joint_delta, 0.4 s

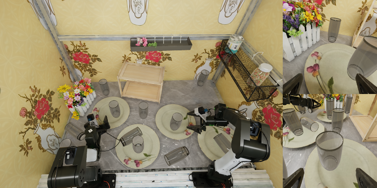R joints -15 94 53 -54 -70 -94, 287 -224 130, 23 91 -34, 97 -25 -2, 90. L joints 3 78 4 61 -2 -10, 327 331 104, 97 10 -22, 13 -98 14, 91. Camera -125 61 887, 64 0 -77, -2 -100 -1

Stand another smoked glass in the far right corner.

R587464411786513743501
